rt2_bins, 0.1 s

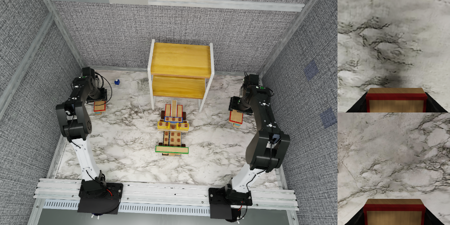R 402 -345 144, 24 -3 -97, -21 -98 -2, 63. L 487 407 42, 25 4 -97, 19 -98 1, 63. Camera -91 0 981, 48 0 -88, 4 -100 2

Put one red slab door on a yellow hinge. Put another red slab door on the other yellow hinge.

0 114 143 134 128 129 132 195 128 128 128 128 128 128 192
